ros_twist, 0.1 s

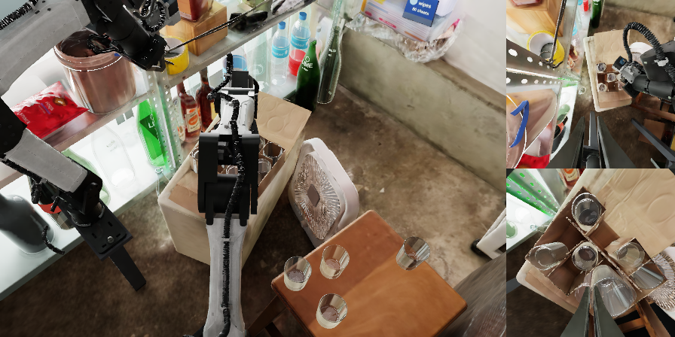R 374 160 113, 11 24 -97, 86 -51 -3, 6. L 284 294 362, 40 7 -91, 18 -98 0, 18. Camera -32 -327 960, 39 40 -83, 72 -69 0

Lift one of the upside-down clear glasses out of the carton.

right_twist: {linear: {x: 0.001, y: -0.073, z: 0.110}, angular: {x: -0.03, y: 0.03, z: -0.19}}
right_gripper: {position: 0.000}
left_twist: {linear: {x: 0.040, y: -0.006, z: -0.056}, angular: {x: -0.07, y: 0.11, z: 0.29}}
left_gripper: {position: 0.057}
